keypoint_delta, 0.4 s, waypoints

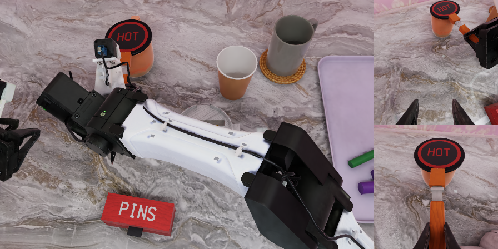R -137 609 374, 0 64 77, 100 -5 4, 18. L -287 556 269, 32 65 68, 90 0 -43, 42. Camera 723, -2 89 45, 100 2 0

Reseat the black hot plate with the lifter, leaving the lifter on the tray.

R500474499517484512482487510 L500500500498500501506501497
